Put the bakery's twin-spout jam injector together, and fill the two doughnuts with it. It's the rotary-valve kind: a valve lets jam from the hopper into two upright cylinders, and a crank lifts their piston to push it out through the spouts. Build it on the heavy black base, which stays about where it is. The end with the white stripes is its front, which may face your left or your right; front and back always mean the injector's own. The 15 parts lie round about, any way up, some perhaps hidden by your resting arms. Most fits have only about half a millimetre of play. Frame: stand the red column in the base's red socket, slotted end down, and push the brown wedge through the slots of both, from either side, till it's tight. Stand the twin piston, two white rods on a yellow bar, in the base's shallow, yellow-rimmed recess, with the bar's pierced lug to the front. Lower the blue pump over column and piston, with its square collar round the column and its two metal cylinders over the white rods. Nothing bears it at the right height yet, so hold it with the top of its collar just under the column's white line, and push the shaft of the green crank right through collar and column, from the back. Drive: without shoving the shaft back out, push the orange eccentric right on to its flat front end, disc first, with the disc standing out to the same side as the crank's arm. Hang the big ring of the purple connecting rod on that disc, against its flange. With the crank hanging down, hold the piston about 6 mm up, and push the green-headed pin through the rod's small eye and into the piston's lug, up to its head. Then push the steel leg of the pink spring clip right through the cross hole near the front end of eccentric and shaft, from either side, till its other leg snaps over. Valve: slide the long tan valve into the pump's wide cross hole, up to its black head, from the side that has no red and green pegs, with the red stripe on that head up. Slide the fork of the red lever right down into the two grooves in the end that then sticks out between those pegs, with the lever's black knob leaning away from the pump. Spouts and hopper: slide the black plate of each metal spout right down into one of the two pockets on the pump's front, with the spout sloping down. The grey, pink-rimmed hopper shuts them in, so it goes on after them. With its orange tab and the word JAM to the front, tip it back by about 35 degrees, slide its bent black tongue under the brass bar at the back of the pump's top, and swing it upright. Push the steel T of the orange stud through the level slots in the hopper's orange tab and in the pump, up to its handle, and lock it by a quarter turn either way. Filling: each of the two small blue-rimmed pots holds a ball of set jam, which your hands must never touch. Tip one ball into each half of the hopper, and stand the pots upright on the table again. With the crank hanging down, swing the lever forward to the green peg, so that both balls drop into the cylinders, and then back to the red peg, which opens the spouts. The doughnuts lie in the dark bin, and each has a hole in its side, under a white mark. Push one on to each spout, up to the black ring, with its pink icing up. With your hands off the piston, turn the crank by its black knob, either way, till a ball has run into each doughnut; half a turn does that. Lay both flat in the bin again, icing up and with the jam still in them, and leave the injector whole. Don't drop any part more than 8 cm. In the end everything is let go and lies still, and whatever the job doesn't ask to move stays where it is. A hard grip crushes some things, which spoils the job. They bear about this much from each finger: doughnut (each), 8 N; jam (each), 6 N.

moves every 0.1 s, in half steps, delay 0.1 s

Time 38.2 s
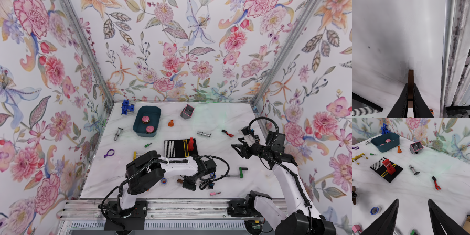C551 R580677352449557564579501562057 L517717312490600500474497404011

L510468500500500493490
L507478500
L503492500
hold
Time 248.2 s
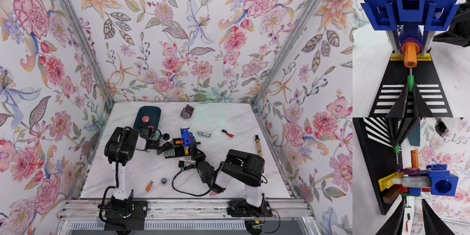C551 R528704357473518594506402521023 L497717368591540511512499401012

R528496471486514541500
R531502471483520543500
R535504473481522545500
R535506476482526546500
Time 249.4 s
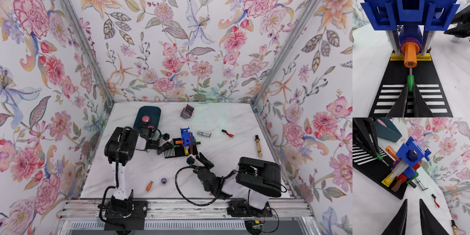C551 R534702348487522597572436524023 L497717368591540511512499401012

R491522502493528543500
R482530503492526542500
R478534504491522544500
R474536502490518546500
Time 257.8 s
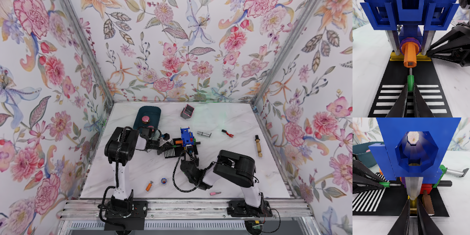C551 R519714359488531594599500512013 L498717368591540510512498401012

L515502503
L508500501
L504500502
hold
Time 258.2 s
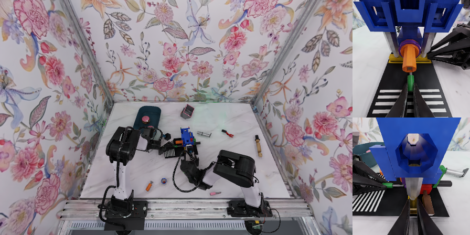C551 R519713359488531594599500512013 L499717368592539510512498401012

hold
hold
hold
L502502499
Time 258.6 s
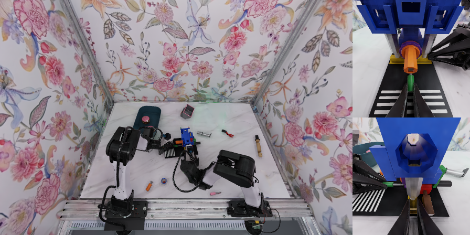C551 R519713359488531594599500512013 L499717368592538510512499401012

L500504497
L500504497
L499504498
L499504498
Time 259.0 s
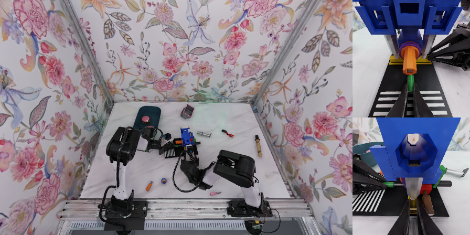C551 R519713359488531595599500512013 L500717368592538510512499401012

hold
hold
hold
hold
hold
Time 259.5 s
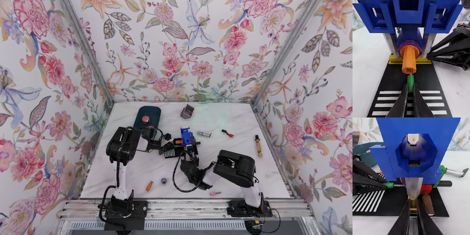C551 R519713359488531595599500512013 L500717368592539511512499401012

L506498501
L511498502500502497490
L508498501
L507498502
L504496502
L503496500
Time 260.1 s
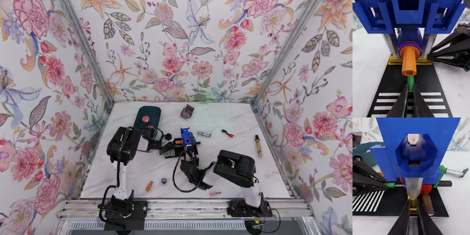C551 R519713359488530595599500512013 L500717368592538510512499401012

L503498500
L503498500
L503498500
L503496500
L503496500
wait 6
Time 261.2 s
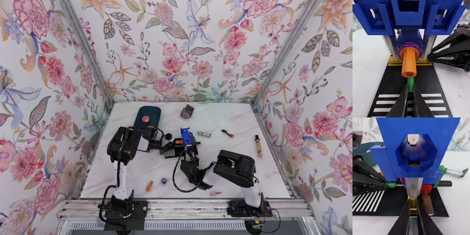C551 R519713359488530595599500512013 L501717368592538510511499401012

hold
L508500501
L518502501
L517502502
L518500507
L523500507
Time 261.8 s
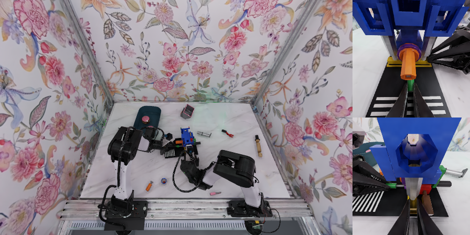C551 R519713359489530595599499512013 L502717368592537509511496401012

L529500508504500499490
L532500509507500500490
R496502501 L534498509507500500490
R492500499 L537498509508500501490
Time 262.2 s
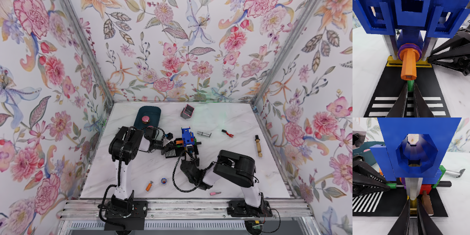C551 R520714359491530595599498510013 L503717368593536509512494401012

R489500498498496504490 L533498507508500501490
R486500498498494504490 L529498508508502501490
R485500497498494504490 L525498506508502501490
R483500498498494504490 L525498506508502501490
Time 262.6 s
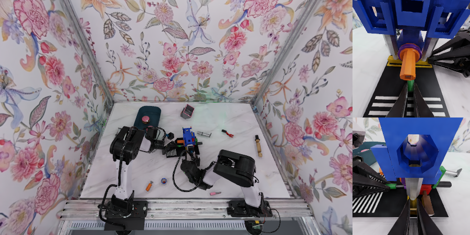C551 R521713359493530595600498509013 L505717368593536509512494401012

R483500498498494504490 L525498506508502501490
R485500497498494504490 L525498506508502501490
R486500498498494504490 L525498506508502501490
R486500498498494504490 L525498506508502501490
R486500498498494504490 L524498505508502501490
R486500498498494504490 L525498506508502501490
R486500498498494504490 L525498506508502501490
R486500498500494503490 L524498505508502501490
R486500498500494503490 L524498505508502501490
R486500498500494503490 L525498506508502501490
R492498499498496501490 L518500504507506500490
R497496500500498500490 L511500504509510498490
R500496500500500500490 L510500503508512497490
L510500500508508497490
L511502494506504498490
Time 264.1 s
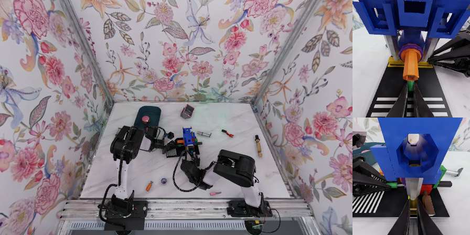C551 R521713359491530595600501508013 L506717370593535507509496401012

R504498499501500492490 L503504490502502496490
R504500499501500492490 L503506490499502496490
R504500499501500492490 L501506492499504496490
R504502499501500492490 L501506492499506496490
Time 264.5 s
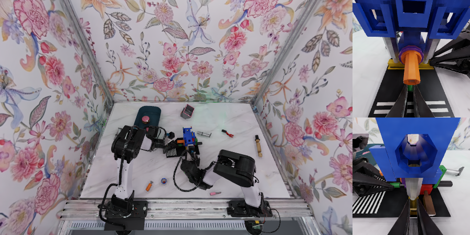C551 R521713359491530595600502508013 L506717370594534507509497400012

R504502499501500492490 L500506493500506497490
R504502499501500492490 L500504493502506499490
R504502499500500490490 L500504493
R504502499500500490490 L498504491500504503490
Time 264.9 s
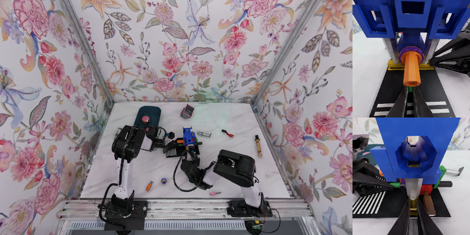C551 R521713359491530595600502508013 L506717370594533506507498400012

R504502499501500492490 L498504491498502501490
R504500499500500493490 L498504491497500500490
R503500500501500494490 L498504491
L498504491
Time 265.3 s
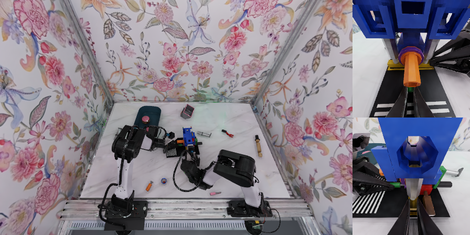C551 R521713359492530595600500509013 L506717370594534506507498400012

L498504491
L498504491
L498504491
L498504491
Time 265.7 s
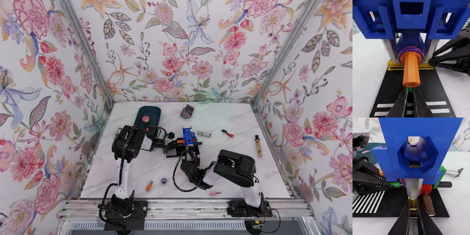C551 R521713359492530595600499509013 L506717370594533507507499400012

L498504491
L498504491
L498504491493502500490
L500504493493502500490
